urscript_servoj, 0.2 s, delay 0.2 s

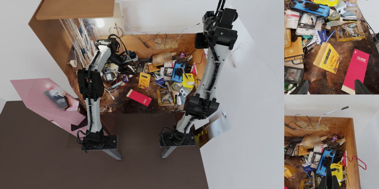R joints -22 94 126 -75 -17 -14, 379 -331 402, 76 0 -65, 0 -100 -1, 8. L joints -12 126 120 -79 49 83, 403 12 183, -11 -75 -65, -99 13 1, 65. Camera -193 -33 889, 50 0 -87, -4 -100 -2
servoj([-0.3851, 1.6447, 2.1993, -1.3020, -0.2977, -0.2511]) # right
rq_move(233) # right
servoj([-0.2101, 2.1986, 2.0898, -1.3796, 0.8634, 1.4440]) # left
rq_move(78) # left

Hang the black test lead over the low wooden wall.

servoj([-0.5968, 1.7383, 2.2228, -1.2392, -0.4691, -0.3881]) # right
rq_move(254) # right
rq_move(76) # left
